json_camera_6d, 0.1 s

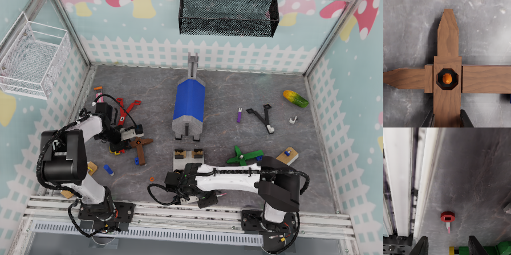R 68 253 882, 29 41 87, -23 -85 48, 42. L -271 74 1015, 34 38 86, 26 84 -47, 23. Camera 944, 1 -49 -87
{"right": {"position": [0.068, 0.253, 0.882], "rotation": [-0.930, 0.336, 0.151, -0.230, -0.849, 0.476], "gripper": 0.042}, "left": {"position": [-0.271, 0.074, 1.015], "rotation": [0.902, -0.387, -0.190, 0.261, 0.842, -0.472], "gripper": 0.023}}

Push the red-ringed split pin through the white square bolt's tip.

{"right": {"position": [0.077, 0.255, 0.889], "rotation": [-0.933, 0.335, 0.132, -0.239, -0.849, 0.471], "gripper": 0.034}, "left": {"position": [-0.271, 0.074, 1.015], "rotation": [0.902, -0.387, -0.190, 0.261, 0.842, -0.472], "gripper": 0.000}}
